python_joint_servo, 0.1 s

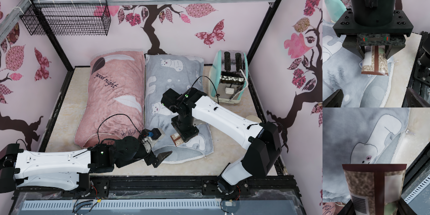R joints 46 86 77 -82 -1 106, 170 -122 159, -1 0 -100, -87 -49 1, 49. L joints -77 63 35 4 -15 -7, 121 -38 190, 46 -80 -39, -87 -50 -1, 87. Camera -175 -39 869, 57 1 -82, -1 -100 -2
right.servo_j([0.808, 1.500, 1.340, -1.427, -0.022, 1.855])
right.gripper.move(0.049)
left.servo_j([-1.340, 1.103, 0.614, 0.068, -0.263, -0.115])
left.gripper.move(0.087)

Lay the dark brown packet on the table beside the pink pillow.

right.servo_j([0.808, 1.500, 1.340, -1.428, -0.022, 1.855])
right.gripper.move(0.009)
left.servo_j([-1.313, 1.207, 0.638, 0.153, -0.231, -0.102])
left.gripper.move(0.086)
